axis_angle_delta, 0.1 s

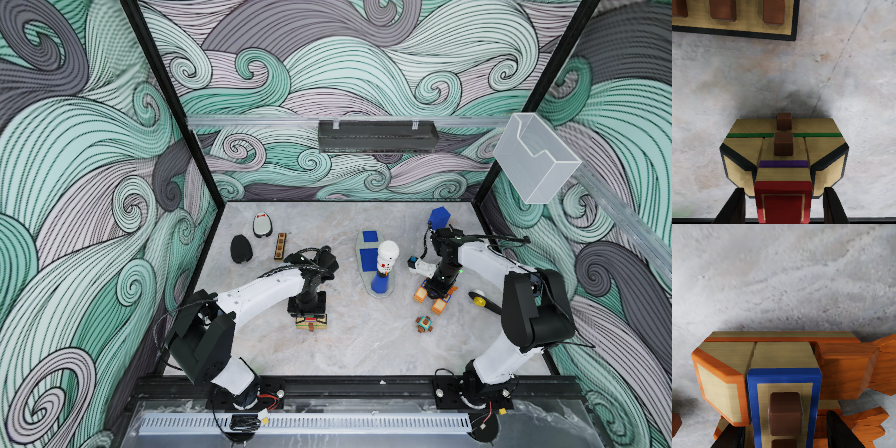R 288 -264 46, 2 0 -100, 77 -64 1, 48. L 190 138 83, -2 2 -100, -2 -100 -2, 47. Camera -138 68 869, 66 -1 -75, 0 -100 0

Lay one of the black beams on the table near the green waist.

right position: 0.0 0.0 0.0; rotation: 0.20 0.98 0.07 0.1; gripper: 4.7
left rotation: -0.49 -0.38 0.79 0.1; gripper: 4.8
